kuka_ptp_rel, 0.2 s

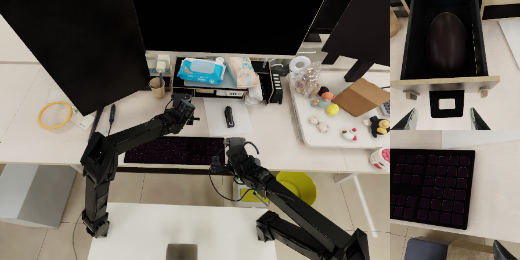R joints 36 57 36 -30 11 29, 242 -162 184, 59 23 -77, 13 -97 -19, 88. L joints -39 116 88 -20 -28 -26, 457 27 178, 73 -1 -68, -4 -100 -3, 47. Camera -89 -45 980, 50 1 -86, 2 -100 0

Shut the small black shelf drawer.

R: GRIP(89.3)
L: PTP_REL {A1 -0.13, A2 0.16, A3 0.29, A4 -0.61, A5 -0.35, A6 -0.34}
L: GRIP(45.9)
